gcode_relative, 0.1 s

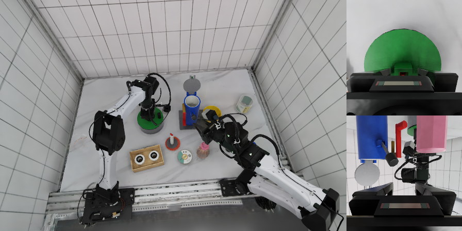R 239 -108 243, 74 62 -26, -64 77 0, 41. L 384 119 82, 2 -1 -100, 100 -8 3, 50. Camera -121 13 933, 50 -2 -86, -7 -100 -2

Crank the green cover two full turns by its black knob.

T2 G91 G1 X-1.8 Y0.5 Z4.6 A0.1 B0.5 C0.0 S50.1
